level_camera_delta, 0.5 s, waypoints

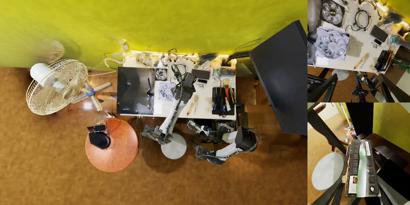R 386 1298 -117, -75 56 34, 54 23 81, 69. L 193 959 167, 20 95 22, 92 -26 30, 92. Camera 1834, 1 100 9, 100 -1 0

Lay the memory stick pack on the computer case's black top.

R591598524510541483459 L506497505503503499501
